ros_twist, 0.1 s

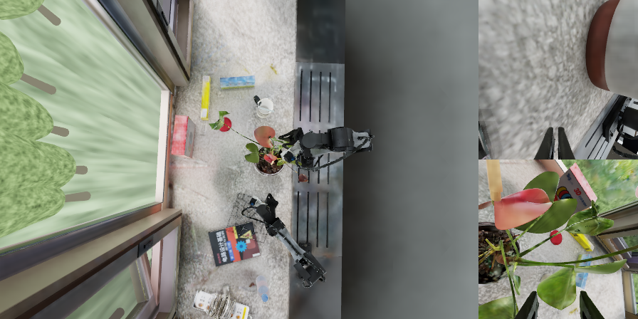R 216 -312 411, 75 -7 -66, 45 -67 59, 40. L 219 -53 42, -4 -69 -72, -21 -70 68, 6. Camera 397 -149 1437, 0 -7 -100, -100 -4 0

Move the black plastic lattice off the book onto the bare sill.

right_twist: {linear: {x: -0.026, y: -0.139, z: -0.132}, angular: {x: 0.65, y: 0.10, z: -1.20}}
right_gripper: {position: 0.040}
left_twist: {linear: {x: 0.060, y: -0.061, z: 0.021}, angular: {x: -0.45, y: 0.27, z: 0.03}}
left_gripper: {position: 0.000}
